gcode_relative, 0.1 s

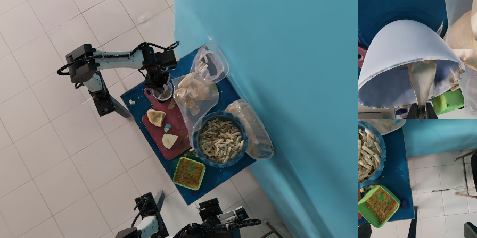R 277 -350 320, 47 2 -88, 1 -100 -1, 94. L 269 184 94, 0 -50 -87, 86 -45 26, 9. Camera 223 -100 1366, 5 11 -99, 91 -41 0

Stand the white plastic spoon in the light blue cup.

T2 G91 G1 X0.4 Y-0.1 Z0.1 A0.0 B0.0 C0.0 S2.9
